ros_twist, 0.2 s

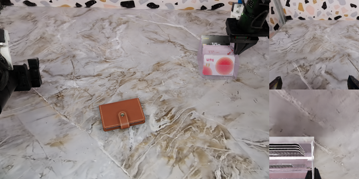R 452 -275 63, 11 0 -99, 2 -100 0, 2. L 333 314 97, 95 14 -27, 14 -99 -4, 91. Camera -120 -14 517, 67 4 -74, 5 -100 -1

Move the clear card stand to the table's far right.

right_twist: {linear: {x: 0.048, y: -0.117, z: -0.011}, angular: {x: 0.00, y: 0.03, z: -0.11}}
right_gripper: {position: 0.000}
left_twist: {linear: {x: 0.000, y: 0.000, z: 0.000}, angular: {x: 0.00, y: 0.00, z: 0.00}}
left_gripper: {position: 0.091}
